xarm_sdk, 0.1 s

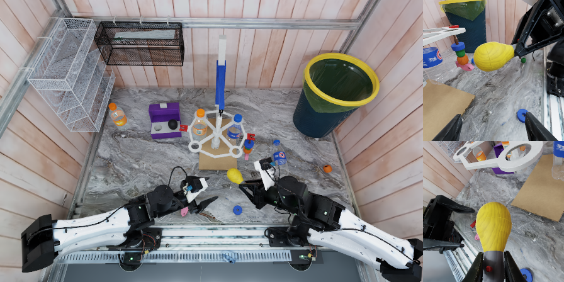R 129 -96 210, 49 74 -46, 54 -67 -51, 20. L 128 19 181, 41 -89 -21, -91 -40 -8, 66. Camera -130 20 947, 50 -1 -86, -1 -100 1
right.set_servo_cartesian([129.0, -96.4, 210.1, -132.4, -46.5, 0.1])
right.set_gripper_position(185)
left.set_servo_cartesian([128.1, 19.0, 181.0, -160.1, -77.2, -85.6])
left.set_gripper_position(614)

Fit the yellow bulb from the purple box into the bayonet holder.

right.set_servo_cartesian([122.8, -106.3, 198.2, -136.3, -31.9, -2.9])
right.set_gripper_position(129)
left.set_servo_cartesian([131.8, -0.5, 185.2, -108.3, -75.1, -134.2])
left.set_gripper_position(615)
